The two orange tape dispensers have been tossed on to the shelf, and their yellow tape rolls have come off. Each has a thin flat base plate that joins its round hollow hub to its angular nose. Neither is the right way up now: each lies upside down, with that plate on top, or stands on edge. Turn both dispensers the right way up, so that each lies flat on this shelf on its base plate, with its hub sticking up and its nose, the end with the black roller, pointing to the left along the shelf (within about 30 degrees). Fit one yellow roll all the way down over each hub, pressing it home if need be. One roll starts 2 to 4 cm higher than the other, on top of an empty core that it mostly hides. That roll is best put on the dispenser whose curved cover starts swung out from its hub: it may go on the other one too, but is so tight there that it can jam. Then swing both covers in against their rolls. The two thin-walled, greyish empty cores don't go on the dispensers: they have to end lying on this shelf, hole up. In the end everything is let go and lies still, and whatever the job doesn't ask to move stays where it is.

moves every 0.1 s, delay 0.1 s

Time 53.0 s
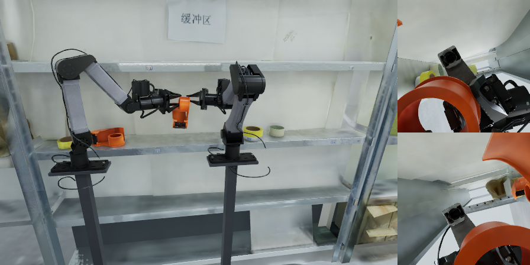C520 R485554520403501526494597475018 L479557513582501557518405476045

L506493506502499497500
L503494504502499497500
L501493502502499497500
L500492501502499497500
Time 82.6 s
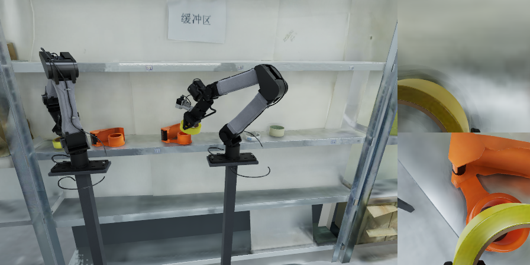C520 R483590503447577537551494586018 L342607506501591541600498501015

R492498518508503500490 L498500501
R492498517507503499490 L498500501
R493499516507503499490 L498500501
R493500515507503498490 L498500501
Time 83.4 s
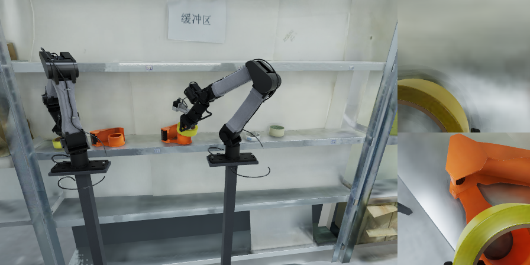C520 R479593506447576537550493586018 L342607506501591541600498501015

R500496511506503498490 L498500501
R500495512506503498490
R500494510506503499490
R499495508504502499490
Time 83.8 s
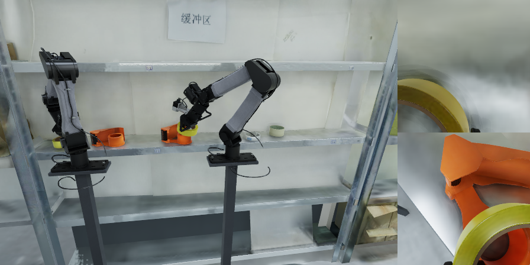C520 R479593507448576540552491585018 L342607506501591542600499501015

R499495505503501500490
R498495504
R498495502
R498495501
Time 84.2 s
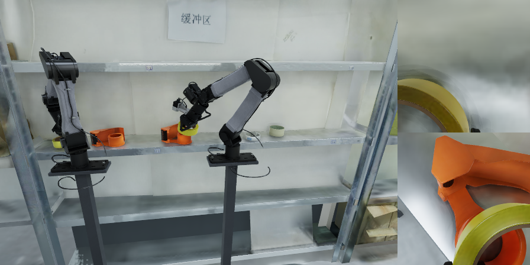C520 R480593509450576542553488584018 L342607506501591542600499501015

R498495501
R498496501
R498497500
hold
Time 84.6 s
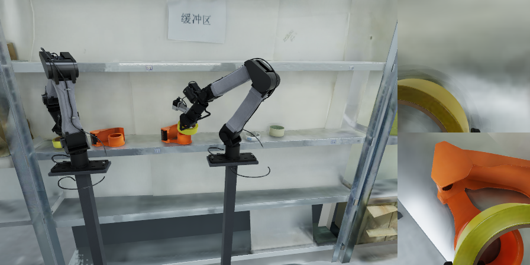C520 R479592509449575543553488584018 L342607506501591542600499501015

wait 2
R498500498500502500490 L500485497
R495500496500505500490 L501471495501499501490
R496501497500506500490 L502472494
R498501500499509501490 L509473481501498501490
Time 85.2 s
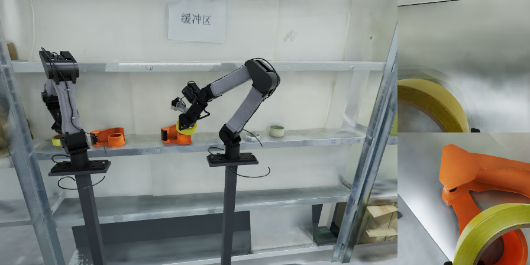C520 R478592508449575543552486585018 L341603507499590544600501501015

R500502502499511501490 L515479467500497501490
R499501502499511501490 L519480457500496500490
R499501502499510501490 L519490460498496499490
R500501503500510501490 L528496463497497500490
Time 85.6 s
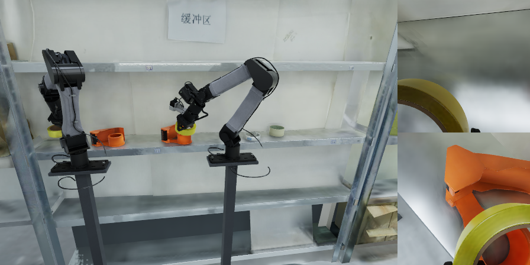C520 R476592506451575545555486582018 L341591502491586550600508505015

R500501502500511501490 L536498465496498501490
R499501501500511501490 L540495462496496503490
R500501502499510502490 L543493470498496504490
R502501504499509501490 L545498475498495502490
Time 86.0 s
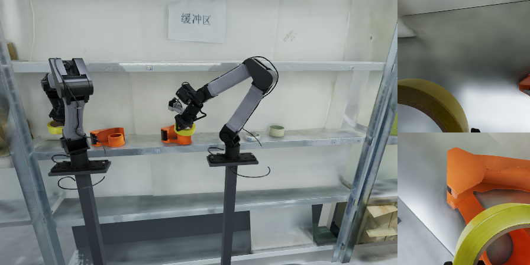C520 R475592506453574548559486579018 L350584495484583554599515506015

R504501505500507501490 L544504478498495500490
R503502504500506500490 L542509481497495497490
R503502503500505500490 L539511484497495495490
R503502502499504500490 L530513487496494494490
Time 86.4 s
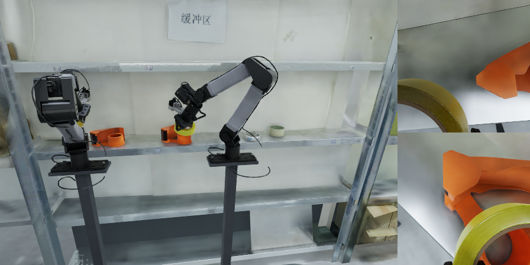C520 R475592506455574550562487577018 L367578493485578560598518501015

R503502502499503500490 L527514489494494494490
R502502501 L527512492494494495490
R502502501 L522509494495495497490
R502502501 L522505498496495499490
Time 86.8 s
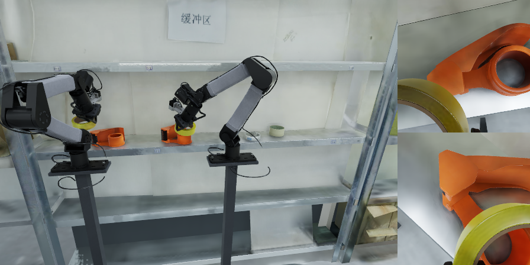C520 R475592506456574550564487575018 L381579492495580560599511494015

L522502501497494500490
L521498503499495501490
L522495507502494502490
L523495509504493503490
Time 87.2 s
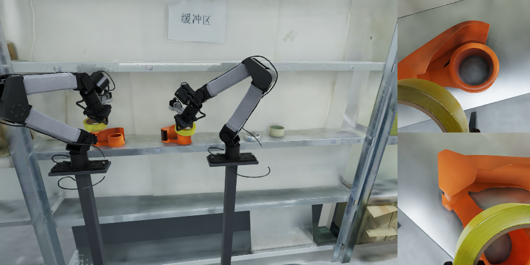C520 R475592507456574551565487575018 L392580493500583556599508488015

L528495511505495504490
L528500517506493505490
L526503524509491505490
L525505527510491504490
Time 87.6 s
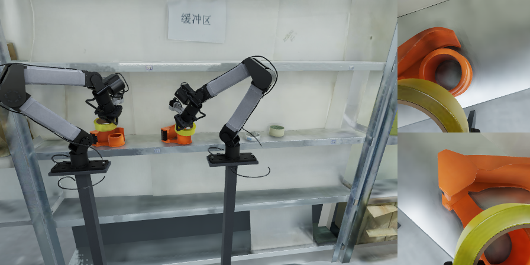C520 R475592507456574551565487575018 L404582494499584555598512484015

L518502524511492503490
L507502524510492502490
L499503523509491502490
L494508521507492503490
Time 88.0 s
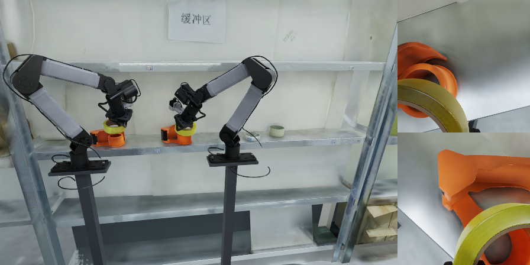C520 R475592507456574551565487575018 L411586499494582557598516487015

L491510518505493504490
L489511515505493505490
L488512511503494506490
L487514508502495507490
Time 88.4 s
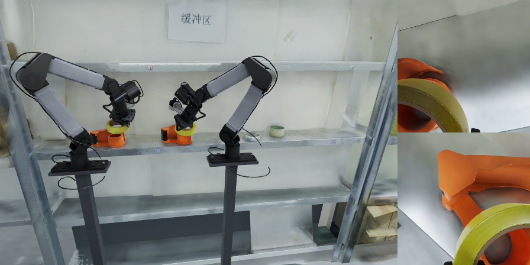C520 R475592507456574551565487575018 L413587504493580559599514492015

L485514507502495507490
L484515507502495507490
L484515506501495507490
L485512504501496507490
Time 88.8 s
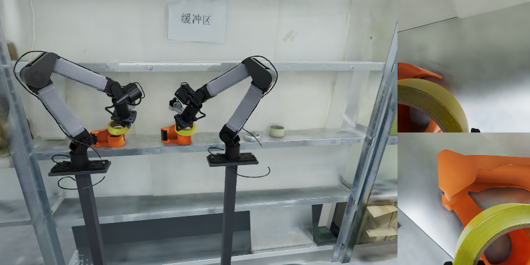C520 R475592507456574551565487575018 L413589506492580560599515494015

L485510502501497507490
L485508501501497507490
L485509500501497507490
L485509499501497508490
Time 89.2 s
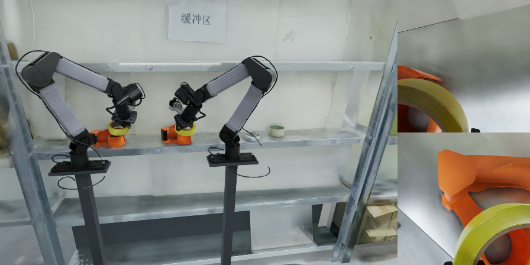C520 R475592507456574551565487575018 L413590507492580560599514495015

L485509499501497508490
L486507499500498507490
L491503500501498504490
L495500501
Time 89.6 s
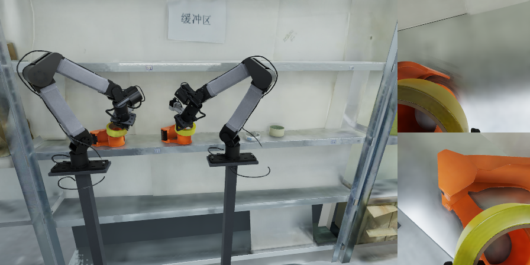C520 R475592507456574551565487575018 L410592507486579560598519497015

L498500500
hold
hold
hold
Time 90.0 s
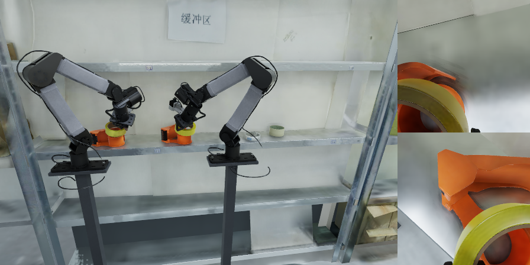C520 R475592507456574551565487575018 L409592507484578560598521498015

hold
R500506500 L501505499
R501511500 L501510499
R501515500500501500490 L501514499
R499515501 L502515499501500499490
R496507502501501503490 L503509501
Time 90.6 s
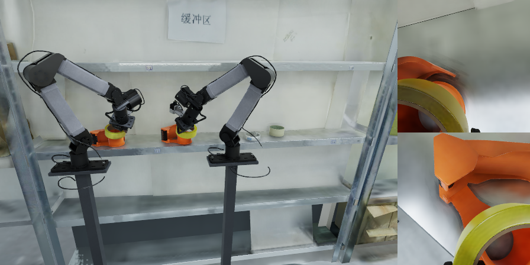C520 R477596506458576550564486575018 L408595506484579560598522498015

R494500503501501504490 L503503502
R493497507501501504490 L501499506
R492497510501501503490 L498498509
R491497512 L496499510
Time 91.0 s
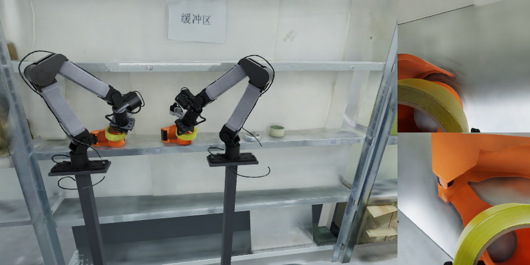C520 R477598507458576550565487575018 L408597507484578561598521498015

R489496512 L494500511
R491494510 L498501507
R492494506 L502502503
R492494504496499500490 L504503501495502496490
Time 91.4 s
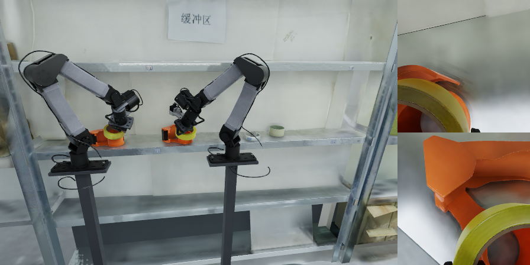C520 R476599510458575551566487574018 L405596510482577562598522501015

R492495505493499498490 L503504501491502493490
R492496505489499497490 L503504502488502491490
R493497502488499496490 L506502502487503489490
R494498500487498495490 L510499502486504488490
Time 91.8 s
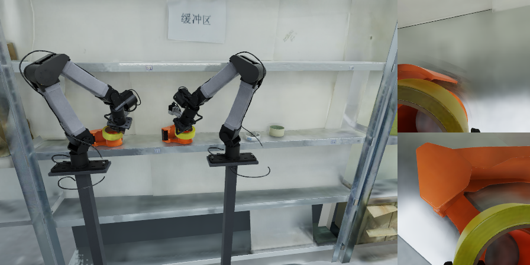C520 R474599512461579546566490574018 L403598510484581557598519501015

R495499499486498494490 L511498501486504487490
R496499500486498494490 L510498500485504487490
R496499499486498494490 L510498499485505487490
R497502497488498496490 L511501498488505489490
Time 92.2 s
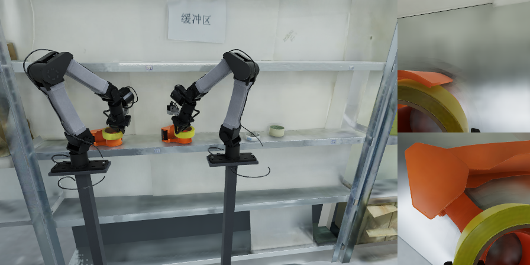C520 R473599514466587536566494575018 L402599512491587548600510501015

R498504495491498497490 L512503497491505491490
R499504494494498498490 L513502496493505493490
R498501495496498499490 L512499497495504494490
R498499496497499499490 L510497498496503495490
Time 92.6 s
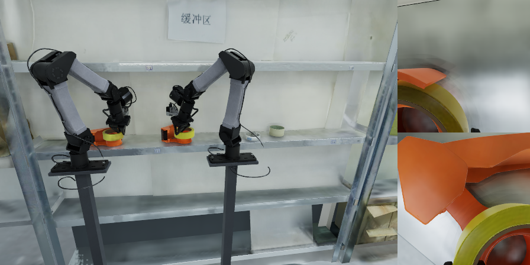C520 R473601514468590531565497576018 L403600512496591542600506499015

R498499496497499499490 L509497499497503495490
R498499496497499499490 L509497499497502495490
R498499496497499499490 L509497499497502495490
R498499497497499500490 L509497499497502496490
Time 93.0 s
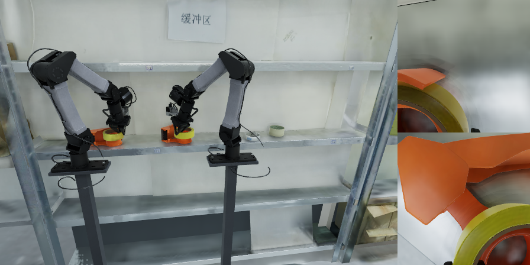C520 R473601514469590530565498576018 L403600512496591541600505498015

R499499497 L507497499498502496490
R499499498 L504498499
L502499499
hold
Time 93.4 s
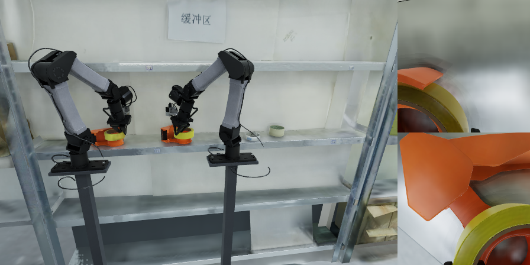C520 R473601513469591528565499576018 L405600511500592539600501496015

hold
hold
L500498501
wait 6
R500499501500500500518 L500499501501500500522
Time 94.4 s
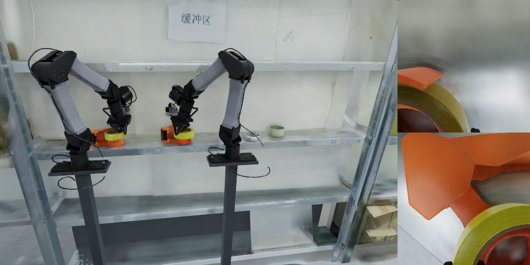C520 R473601512469591527564499576018 L405600511501592539600501496015

R500499501500500500518 L500499501500500500522
R500499501500500500515 L500499501500500500517
hold
R502502499 L499502498
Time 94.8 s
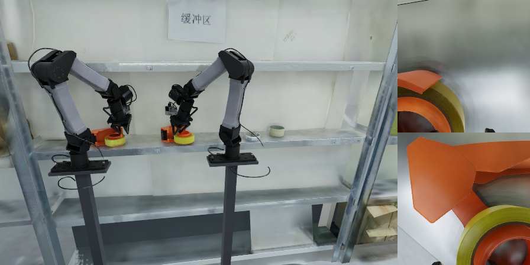C520 R472600513468591528565500576035 L405599512501592540600501496036

R502503499 L498502498
R502502499 L498503498
R502502499 L498502498
R504495496 L498494494
R507487494 L498485490
R509479492 L500474482
R509470492 L502467476
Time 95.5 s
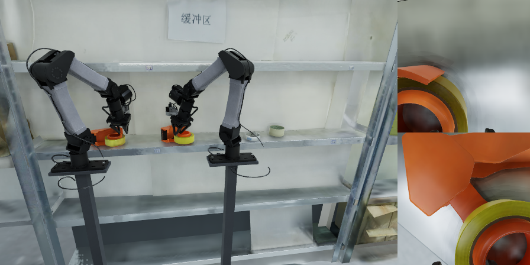C520 R474600512470592526565499576035 L405597510501592539600501496036

R507471490 L502477479
R507479487 L500490485498498501500
R507488486 L497501491497497502500
R505491487 L498503495498497502500
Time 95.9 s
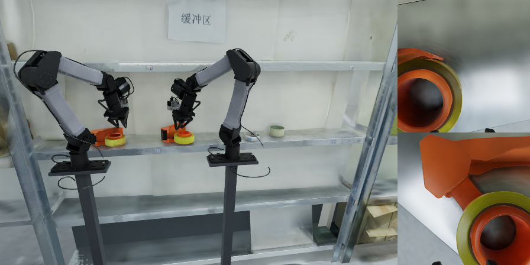C520 R476593510468591527564500577035 L406589506503591540600499494036

R503491488 L499502498499497502500
R503490490
R503489491501503501500
R503490493502503501500
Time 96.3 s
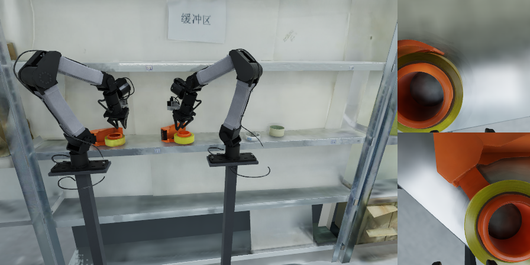C520 R477592507469592525563500578035 L406590505502592539600500495036

R502491495502503501500
R502493498502503501500
R502494500502503501500
R502494500502503501500
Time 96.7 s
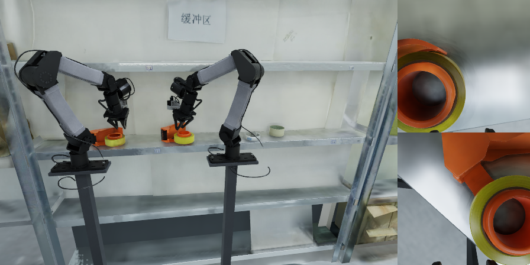C520 R477591505468592525563501578035 L405590505500592539600501497036

R502494500502503501500
R502494501502502500500
R501497501
R501499502
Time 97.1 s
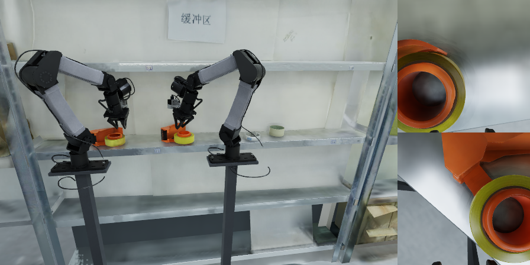C520 R477589505468591526564501577035 L405590505500592539600501497036

R500499501
R499498501
R499499501
hold
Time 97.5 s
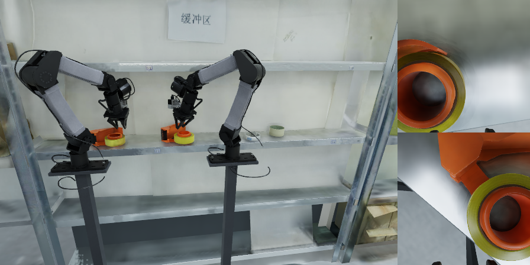C520 R477589505469591527565500576035 L405590505500592539600501497036

hold
hold
R495500503505497497464 L502495486500501500540
R490500506510494494464 L504491472500501500540
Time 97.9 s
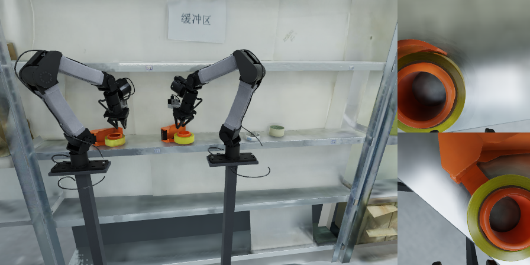C520 R477589505469591527565499576024 L405590505500592539600501497045

R488500508512493492487 L503488465500500499537
R484499513515492489500 L497491473500497499518
R482496516519491487500 L492499484499495501509
R478492518522489486500 L491505491498495502500
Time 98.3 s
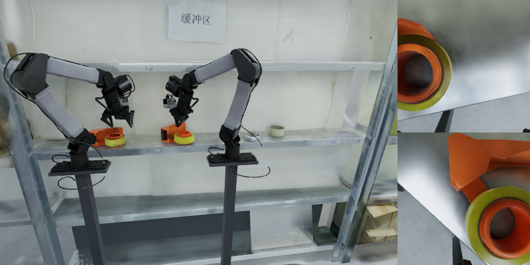C520 R473588506473590535559487580000 L409586498504591541600499493091

R478490519524489485500 L493505494499497502500
R477491522525490484500 L494504495
R477492524525490482500 L494504496
R477493525524490482500 L495504496
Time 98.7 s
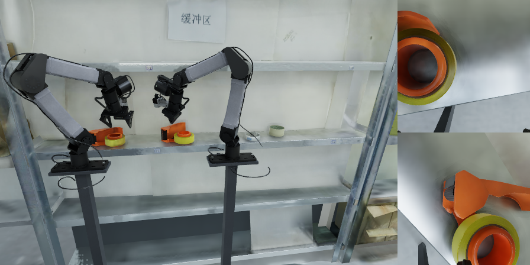C520 R466585509480584550546463581000 L408586497502592540600500495091

R477492526524490481500 L496504496
R477488527525490482500 L497503497
R476485528525489482500 L498502498
R481489536523490481500
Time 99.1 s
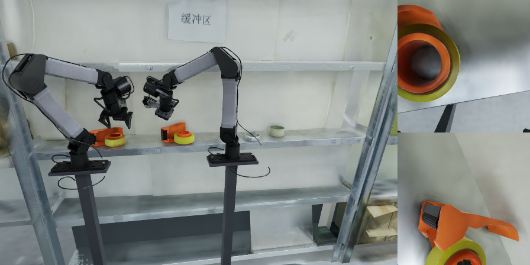C520 R458581516486574566530440574000 L407587496500592540600501496091

R484495544521491480500
R489501539516493484500
R497511540511495485500
R501518541507497486500
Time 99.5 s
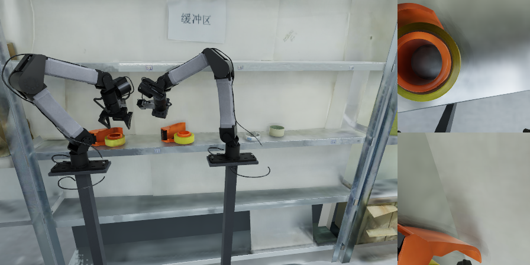C520 R454579525490564576513425565000 L406587496500592540600501496091

R503524541505498487500
R506530541503498487500
R507532539502497488500
R507531535500497490500
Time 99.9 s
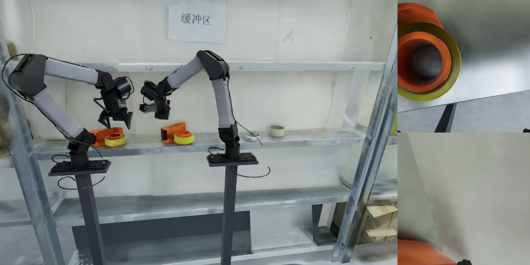C520 R456584537496562579503421562000 L406587495500592540600501496091

R505527523499497492500
R501523511499496494500
R498525503498496496500
R499531501498497497500
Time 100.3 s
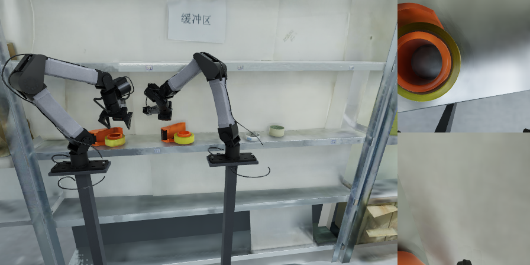C520 R458587545500560580499420560000 L406587495500592540600501496091

R501539500497498497500
R502543499497498496500
R502536499497498497500
R501527500498498498500
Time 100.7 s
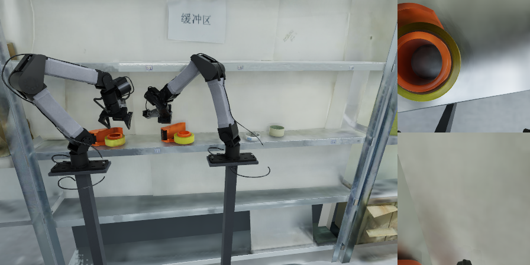C520 R457592545500560580498420560000 L406587495500592540600501496091

R508520497498498498500
R516519494498498498500
R524519493497498497500
R525511496
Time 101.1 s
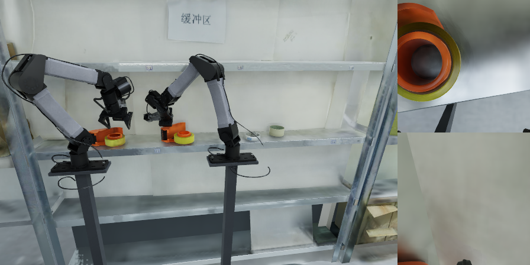C520 R460597543500561579496421561000 L406587495500592540600501496091

R524503502
R526503506
R525504507
R524504507
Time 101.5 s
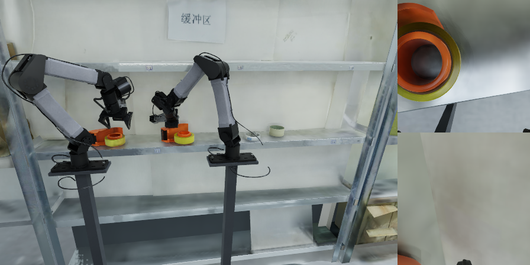C520 R467597544501561579496421561000 L406587495500592540600501496091

R521504504499497501500
R519504502499497501500
R512504500499497502500
R509504496499497502500
